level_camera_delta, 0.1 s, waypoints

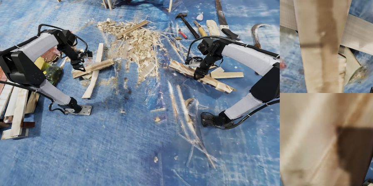R 370 617 342, -2 100 -9, 51 9 85, 64. L -449 606 434, 8 100 -6, 31 -8 -95, 86. Camera 716, -4 94 33, 100 4 0

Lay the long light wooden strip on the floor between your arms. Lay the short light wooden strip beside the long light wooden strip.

R450490484506474508459 L501501500500501499501
